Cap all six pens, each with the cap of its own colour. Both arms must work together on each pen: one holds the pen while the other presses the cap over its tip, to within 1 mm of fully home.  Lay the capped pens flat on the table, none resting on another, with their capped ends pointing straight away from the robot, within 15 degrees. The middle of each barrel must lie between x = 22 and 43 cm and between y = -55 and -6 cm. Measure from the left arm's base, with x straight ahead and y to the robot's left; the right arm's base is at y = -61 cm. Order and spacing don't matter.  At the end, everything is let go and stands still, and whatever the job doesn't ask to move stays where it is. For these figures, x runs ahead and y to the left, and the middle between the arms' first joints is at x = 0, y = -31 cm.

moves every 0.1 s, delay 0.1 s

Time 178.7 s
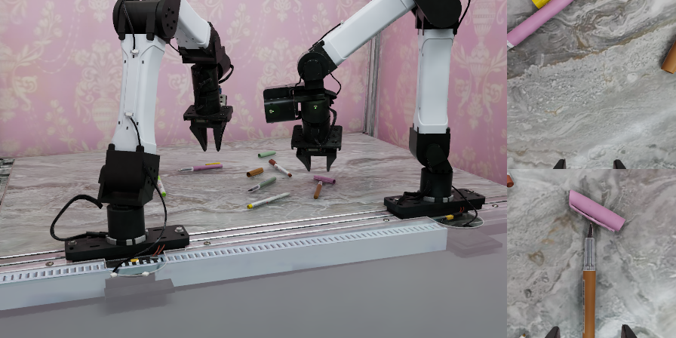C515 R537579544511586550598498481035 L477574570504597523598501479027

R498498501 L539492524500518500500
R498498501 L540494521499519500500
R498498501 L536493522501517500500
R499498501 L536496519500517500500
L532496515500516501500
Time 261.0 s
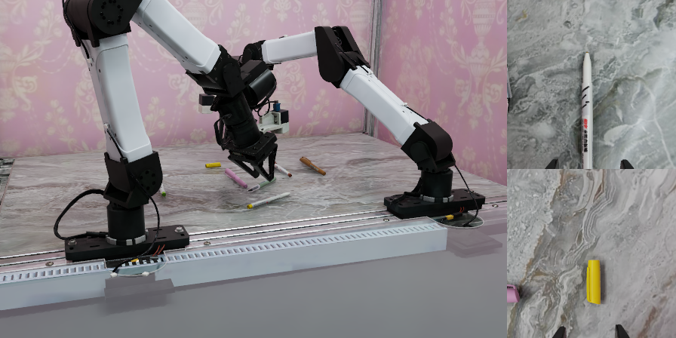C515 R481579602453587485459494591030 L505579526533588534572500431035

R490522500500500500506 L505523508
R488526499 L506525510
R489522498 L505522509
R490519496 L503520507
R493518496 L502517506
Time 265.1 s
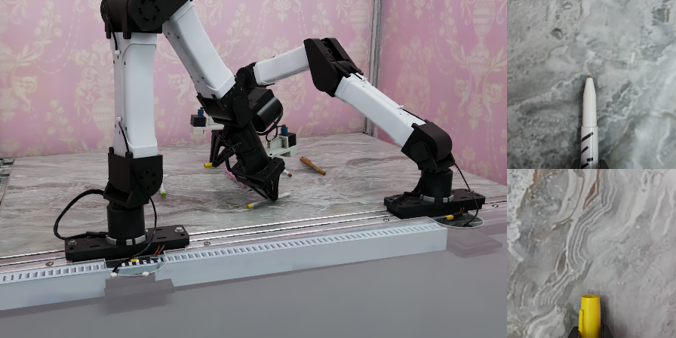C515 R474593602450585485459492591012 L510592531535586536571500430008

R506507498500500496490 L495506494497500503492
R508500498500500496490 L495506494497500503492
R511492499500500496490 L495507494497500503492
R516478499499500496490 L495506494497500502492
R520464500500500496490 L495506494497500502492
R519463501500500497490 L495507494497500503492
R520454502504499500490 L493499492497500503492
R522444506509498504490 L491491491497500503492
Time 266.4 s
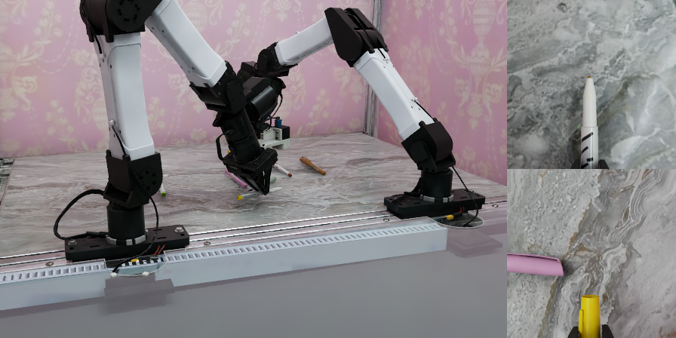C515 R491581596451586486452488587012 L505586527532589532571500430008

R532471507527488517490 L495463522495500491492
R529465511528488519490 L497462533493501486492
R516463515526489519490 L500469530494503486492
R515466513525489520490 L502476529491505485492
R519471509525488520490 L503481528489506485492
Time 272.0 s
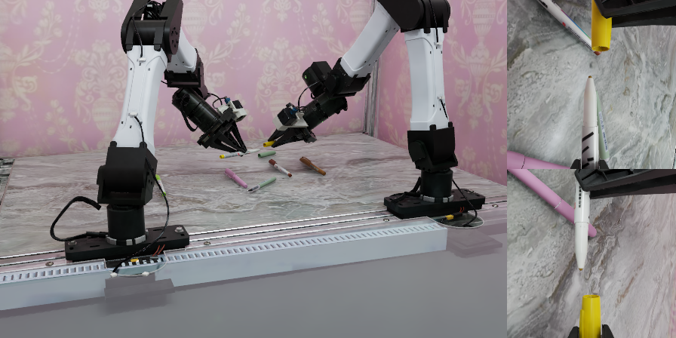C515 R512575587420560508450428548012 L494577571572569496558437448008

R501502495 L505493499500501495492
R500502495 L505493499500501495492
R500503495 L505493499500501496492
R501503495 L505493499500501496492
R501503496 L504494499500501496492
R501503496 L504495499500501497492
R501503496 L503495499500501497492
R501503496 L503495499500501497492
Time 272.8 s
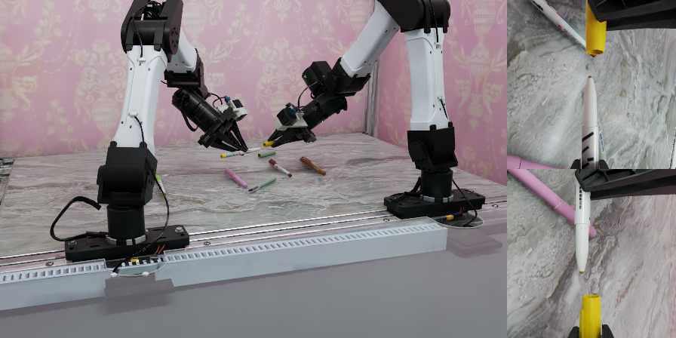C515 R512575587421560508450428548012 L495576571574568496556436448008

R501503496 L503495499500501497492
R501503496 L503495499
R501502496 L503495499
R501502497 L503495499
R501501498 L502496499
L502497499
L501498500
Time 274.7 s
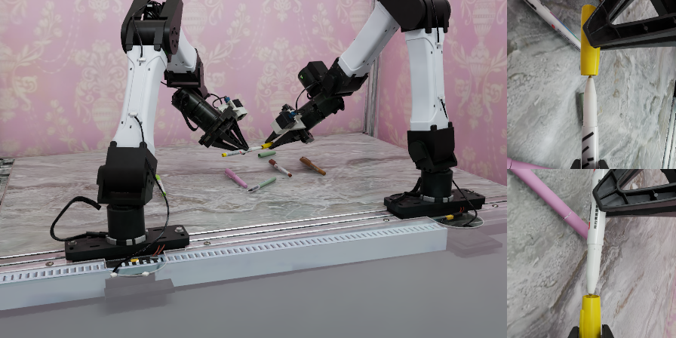C515 R510576584422562507446427541012 L495576571575566495555433451008

R488501488494503502490 L500499502504502500492
R487501485493503502490 L501499502504502500492
R485501483494502502490 L502499503505503500492
R484500480495498502490 L505496506507502499492
R485500478496495503490 L508493510508502498492
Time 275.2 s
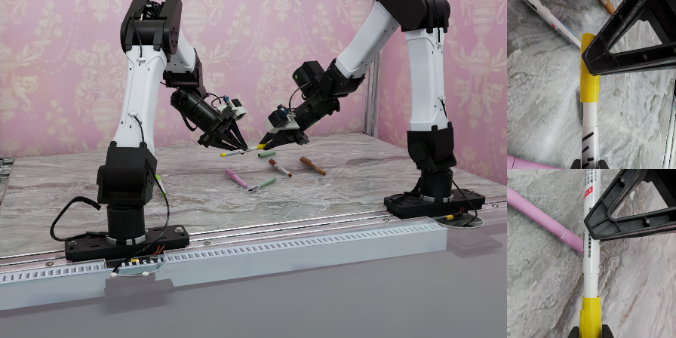C515 R507576581422562507449429548012 L495576571575565495554433449008

R483498469494489505490 L512488517512502496492
R485497465493486506490 L514484521516503494492
R483495457491483507490 L518478526520504492492
R480493449489479509490 L522473531523505491492
R480493450489480508490 L522473531523504491492
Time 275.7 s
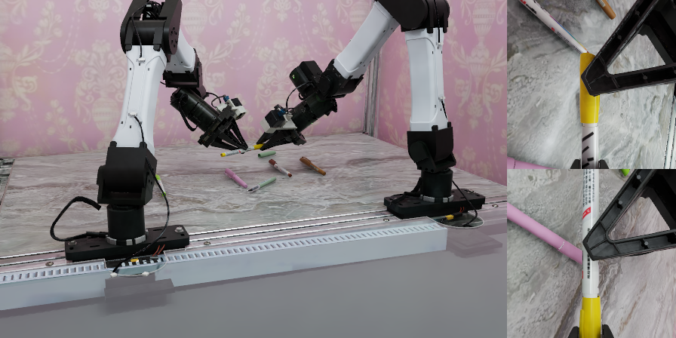C515 R505575579421561507449429548012 L495575571576565496554433448008

R482493451489480508490 L521474530523504491492
R482493451489480508490 L521474530523504491492
R482493452489480508490 L521474530523505491492
R482493451489480508490 L521474530523505491492
R482493451489480508490 L521474530523504491492
R486496465492486506490 L515482523517503494492
R490499475494490504490 L510488517512502496492
R492500481495493503490 L508491513510502498492
R495501487496495502490 L505494509507501499492
R497502492498497501490 L502497505504501500492
R499503496498499500490 L500499502502501501492
R501504499499500499490 L499501500501501502492
R502504502500501499490 L499502498500500502492
R502504502 L499503497
R503505505500503498490 L498504495498501503492
R505505507501504498490 L497505493497501504492
R506506510501505497490 L496506492496500504492
R507506512502506497490 L495507491496500505492
R507506511502506497490 L495507491496500505492
R506506510501505497490 L495507491496500505492
R506506509501505497490 L495507491496500505492
R506506510501505497490 L495507491496500505492
R506505510501505497490 L495506491496500504492
R506505510502505498490 L495506492496500504492
R505504511502505498490 L495505493496500504492
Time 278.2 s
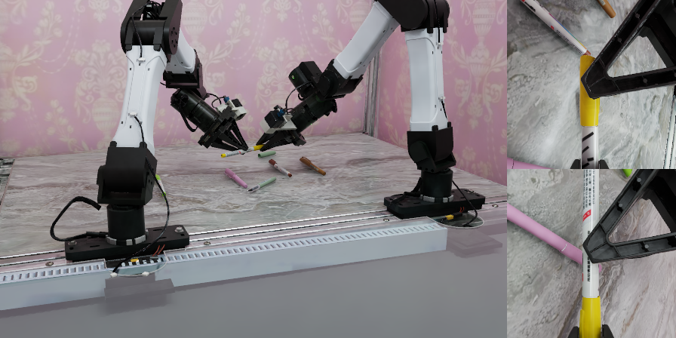C515 R505576579422562506449430549012 L495576571576565495554433449008

R505504511503505498490 L495505494496500504492
R505504512503505498490 L495504494497500504492
R505503512503505498490 L496504494497500504492
R506503513503504498490 L496504495497500504492
R506503513503504498490 L496504495497500504492
R505503513503504498490 L496504495497500504492
R505503513503505498490 L496504495497500504492
R506503513503505498490 L496504495497500504492
R505503513503504498490 L496504495497500504492
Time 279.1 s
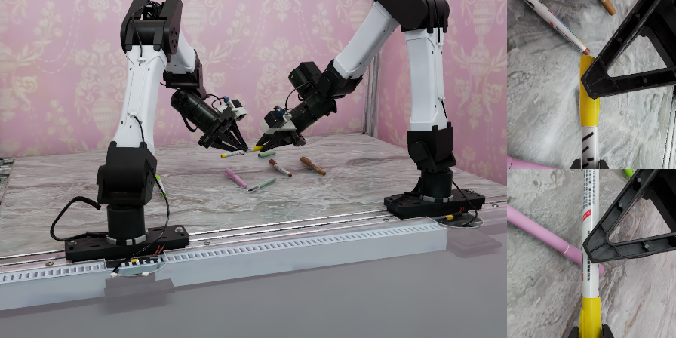C515 R505576578422562506449430550012 L495576570576565494554433449008

R505503514504504498490 L496503496498500503492
R505503514504504498490 L496503497498500503492
R505502515504505498490 L497503497498500503492
R505502515504505498490 L497503497498500503492
R506502515505505498490 L497503497498500503492
R506502515505504499490 L497503498498500503492
R506502515505504499490 L497503498
R505502516505505499490 L496503498
R505502516505505498490 L497502498
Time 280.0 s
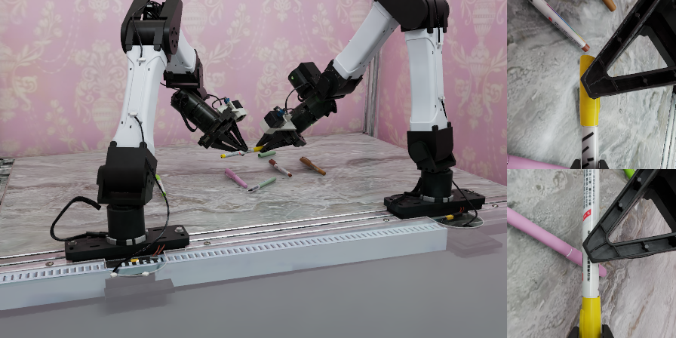C515 R505576578422562505448431551012 L495576569575566493554433450008

R506502516505505498490 L497502499
R505502516505504498526 L497503499
R506502516505505498526 L497503499
R506502517505505498520 L497502499
R503500511504503500500 L502497506503500497492
R501499508503501500500 L504495509505500495492
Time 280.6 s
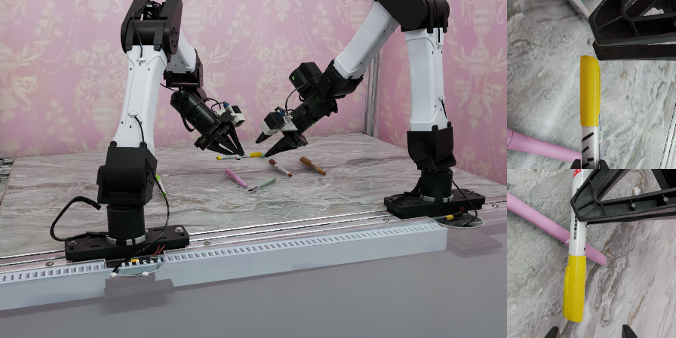C515 R506577580423564509448431551036 L493578566570571489559434454008

R501499508503501501500 L505495511506500494492
R513493510 L506494511506500494492
R525487513 L506494511506500494492
R536482514501503500500 L506494511506500494492
R539480510499503500500 L506494511506500494492
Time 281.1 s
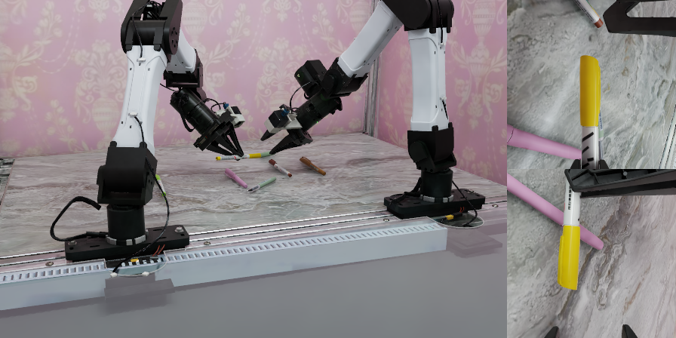C515 R511575583424564513450430551036 L492578566570571489560434454008

R529488502498501499500 L506494511506500494492
R524495497494507497500 L504493510507498495492
R521499495491513495500 L501493508507496496492
R523499497489520494500 L494491504509489500492
R524498502489525494500 L489484504512484504492
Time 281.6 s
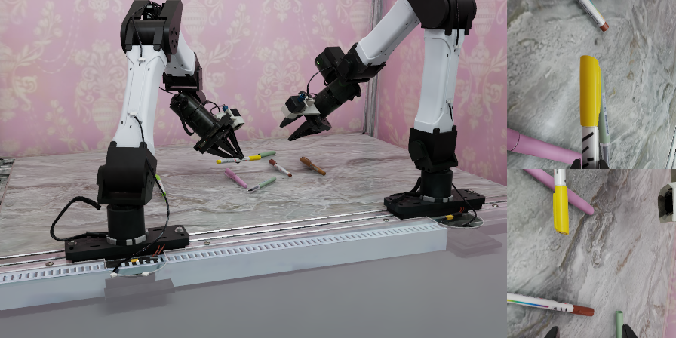C515 R522568586426565519454431557036 L492581566570571491560434455008

R525500503488528494500 L484477507516480508492
R526503503486529494500 L482476514518478510492
R527504503486530495500 L480482516517477512492
R527503504486530496500 L478488515515476513492
R527502504486530497500 L478490515514476514492
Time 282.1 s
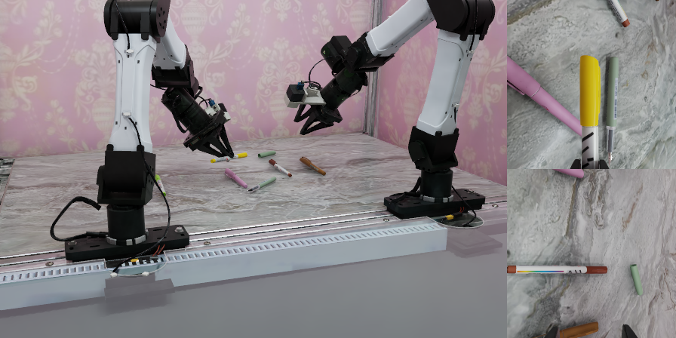C515 R530564586438572533472441576036 L486578561562578513576445465008

R526502504486530497500 L478489515515476514492
R526501505487530498500 L478489515515476515492
R525498507488530499500 L479489514514477515492
R524494508489530501500 L479489513513477515492
R523492510490531502500 L477489513512476516492
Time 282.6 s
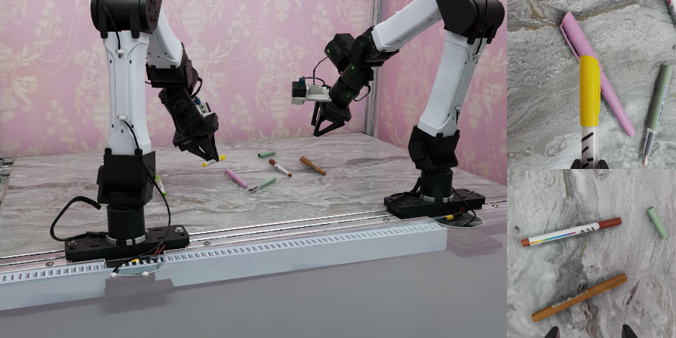C515 R539566585453580538498456590036 L477579559540586532592463484008

R523491510491531503500 L476490512512476516492
R524492511491531504500 L476491511511476516492
R525492511491531505500 L475492510510475516492
R524492511492531505500 L475492510510475517492
R523492510492530506500 L473501512509475517492
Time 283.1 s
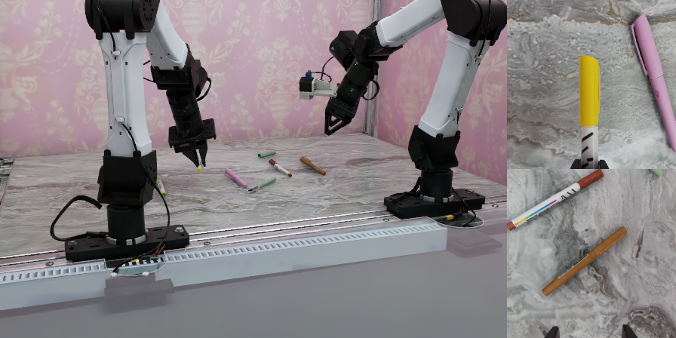C515 R548566586466584541530468590036 L470581557513590541598483507008

R523493510493530507500 L472510513509475517492
R523494510493530507500 L474522517508479514492
R522494510494529507500 L479529520507484511492
R515494509496522506500 L486520519507489508492
R516494509497523507500 L491507521509493505492
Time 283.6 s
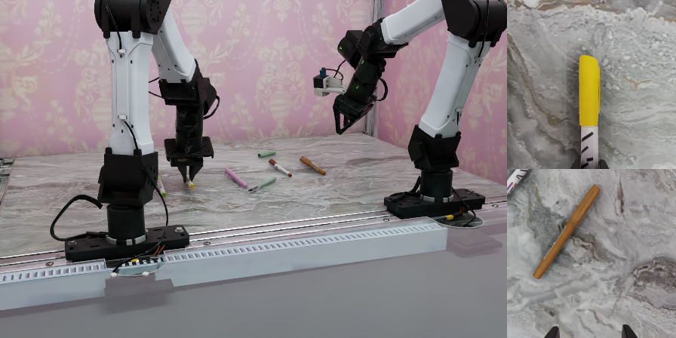C515 R557566586475587542560480577036 L462590558488590542596500528008

R517494510497524508500 L495504517508495503492
R520495510497527508500 L496503513506497503492
R520498508496526508500 L497502509505497502492
R516499507497521507500 L497502505503498502492
R514500506498518506500 L497501504503498502492
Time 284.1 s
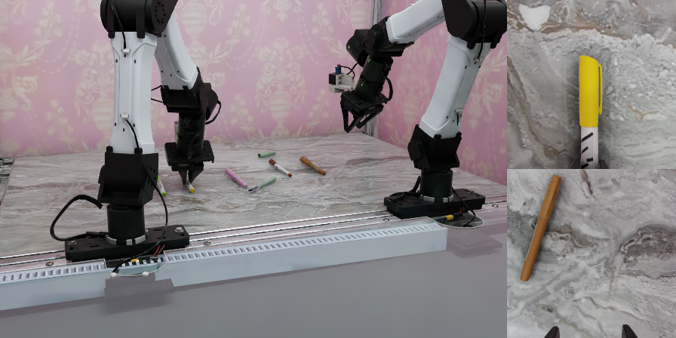C515 R563566588479587544581490558036 L462592562485588546595500531008

R512501505498516505500 L497501504503498502492
R512503504498515505500 L497501504502498502492
R512505503498514504500 L497501504502498502492
R511505503498512503500 L497501504502498502492
R510504504499511503500 L498501504502498502492
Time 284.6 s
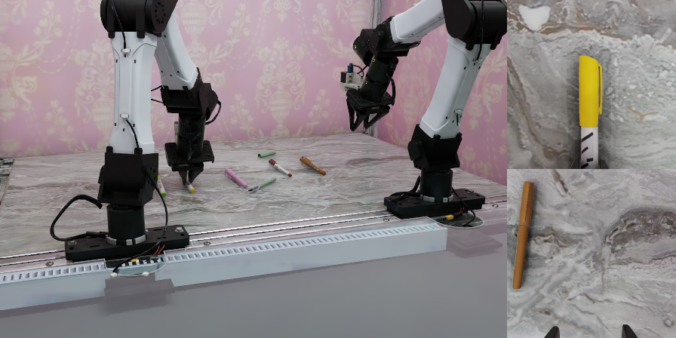C515 R567566588481587545590497543036 L462592562485587546595500531008

R510503504499511503500 L498501504502498502492
R508503504500509502500 L497501504502498502492
R506502504500506501500 L497501504502498502492
R504502504500504500500 L498501504502498502492
R504502505 L498501504502498502492
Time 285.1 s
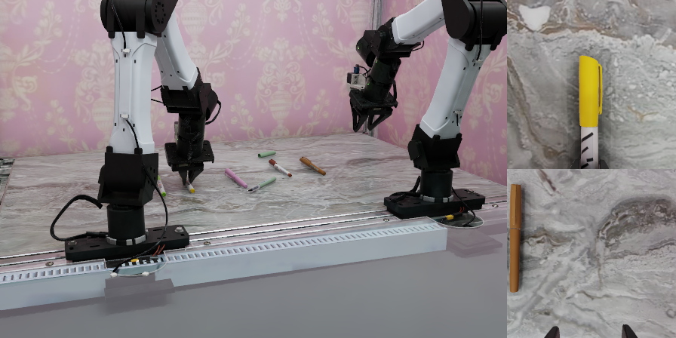C515 R569566588482587545593500536036 L462592562485588546595500531008

R504502505 L497501504502498502492
R504502505 L497501504502498502492
R504501505 L498501504502498502492
R504501505 L497501504502498502492
R503501505 L497501504502498502492
R502501504 L498501504502499502492
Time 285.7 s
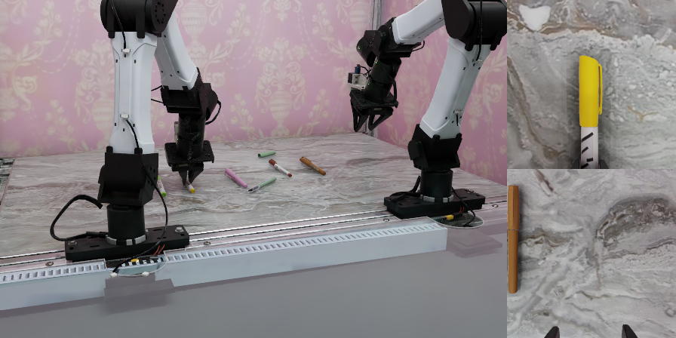C515 R569566588483587546594500534036 L462592562485588546595500531008

R502502504 L498501504502499502492
R502501504 L497501504502498502492
R502501504 L497501504502498502492
R502501504 L498501504502498502492
R502501504 L497501504502498502492
R502501504 L498501504502499502492
R502501504 L498501504502499502492
R501501504 L497501504502498502492
R500500503 L497501504502498502492
R499499503 L498501504502499502492
R499499503 L497501504502499502492
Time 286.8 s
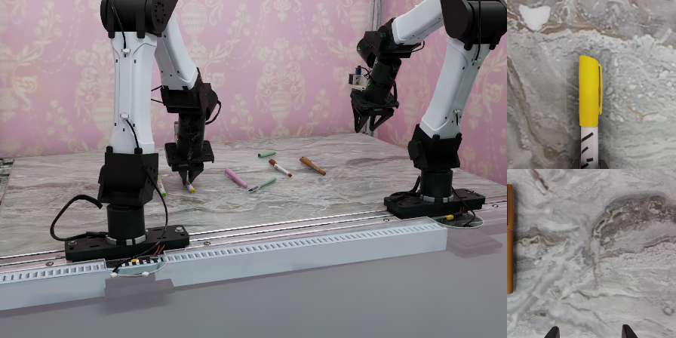C515 R570567588484588545594500533036 L462592562485588546595500531008

R499499503 L498501504502499502492
R499499503 L498501504502498502492
R499499503 L498501504502498502492
R499499503 L497501504502498502492
R499499503 L497501504502499502492
R499499502 L497501504502499502492
R499498502 L497501504502499502492
R499498501 L498501504502499502492
R500499501 L498501504502499502520
R499498501 L498501503502499502520
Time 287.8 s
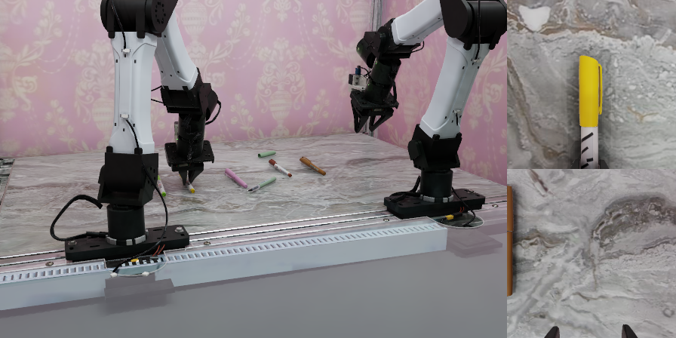C515 R570567589484588546594500533036 L462592562485587546595499531010

R499499501 L497501503502499502516
L497500503502499502500
R499498501 L497500502502499502500
L497500503502499502500
L498493501502499502500
L499485499502499502500
R493498498501502500500 L500471495502499502500
R487497494500504500500 L501457493502498502500
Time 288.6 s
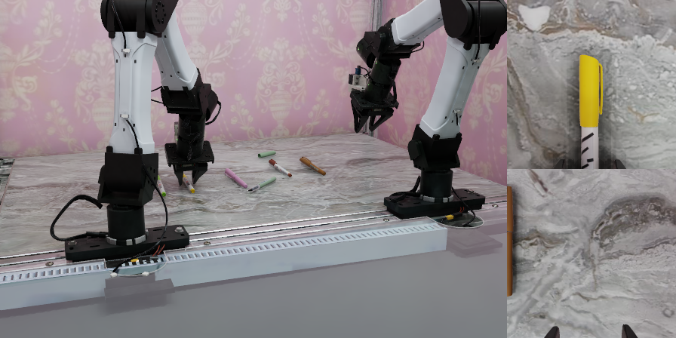C515 R570567589485588546595500533036 L461592561485588545595500531027

R488497494500504500500 L500458498504498502500
R480495489499509500500 L502461504505500501500
R474494485498514500500 L502469504504502502500
R466493480497517499500 L502471504504504502500
R466493480497520499500 L503472509505509501500
